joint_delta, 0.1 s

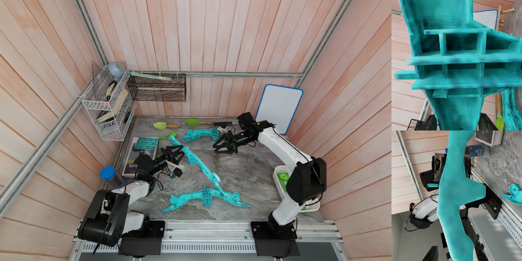R joints 20 99 88 -60 -73 26, 278 -30 287, -25 93 -27, -3 -29 -96, 31. L joints -11 73 18 63 46 72, 295 127 243, 55 -83 10, -12 -20 -97, 39. Camera -128 67 886, 65 -1 -76, 0 -100 1

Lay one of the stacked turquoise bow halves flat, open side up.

R443493496362555336499 L488472505435478511461
